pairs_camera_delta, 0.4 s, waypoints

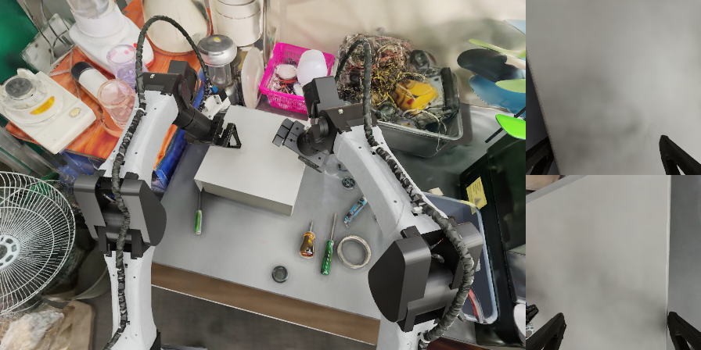R 75 -59 672, -29 12 95, 84 50 20, 93. L -104 -85 711, 48 32 82, 83 15 -54, 93. Camera 699, 1 -51 -86

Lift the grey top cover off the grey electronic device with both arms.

R: position x=-47 y=-6 z=-72 rotation rx=+6.0 ry=-8.0 rz=-0.1 | L: position x=+21 y=+26 z=-83 rotation rx=-3.2 ry=+8.5 rz=-0.7
